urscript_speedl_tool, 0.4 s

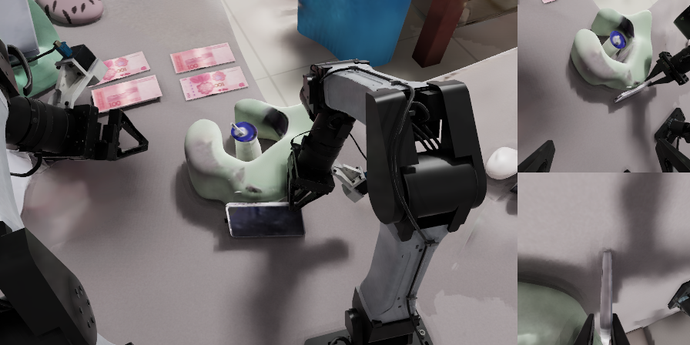R 62 647 392, -32 90 -30, 2 -31 -95, 17. L -205 470 381, 50 78 38, 86 -40 -31, 94. Camera 721, 0 82 58, 100 0 0

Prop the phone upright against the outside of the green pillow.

speedl(in_tool([-0.059, -0.023, -0.169, 0.64, -0.11, -0.25]), a=5) # right
rq_move(199) # right
speedl(in_tool([0.000, 0.000, 0.000, 0.00, 0.00, 0.00]), a=5) # left
rq_move(0) # left
